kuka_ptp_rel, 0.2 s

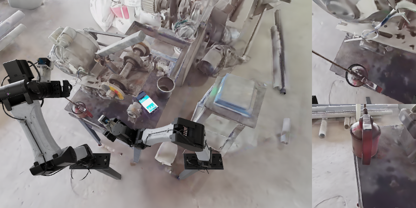R joints 80 112 64 27 20 6, 157 217 141, 50 80 -34, 85 -52 2, 54. L joints 24 70 105 -88 16 19, 238 368 366, 63 -1 -78, 0 -100 1, 95. Camera -171 -41 978, 48 -1 -88, 0 -100 1

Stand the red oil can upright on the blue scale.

R: PTP_REL {A1 -1.36, A2 3.00, A3 3.69, A4 -0.03, A5 -1.33, A6 -0.79}
R: GRIP(53.8)
